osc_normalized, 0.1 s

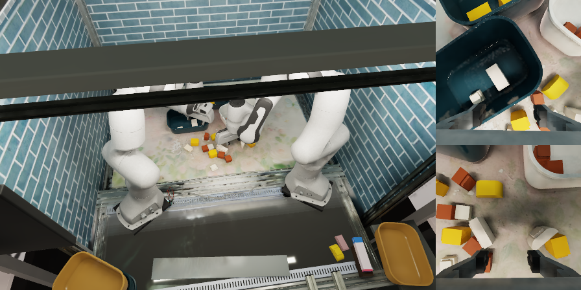R 250 -76 81, 0 1 -100, 31 -95 -1, 52. L 396 108 105, 0 3 -100, -51 -86 -3, 65. Camera -571 113 1191, 59 -8 -81, -13 -99 0

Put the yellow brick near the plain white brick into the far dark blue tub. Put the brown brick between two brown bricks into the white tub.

[-0.074, 0.041, -0.035, 0.001, -0.004, -0.002, -0.35, -0.077, 0.013, -0.095, -0.001, 0.000, 0.090, -0.65]
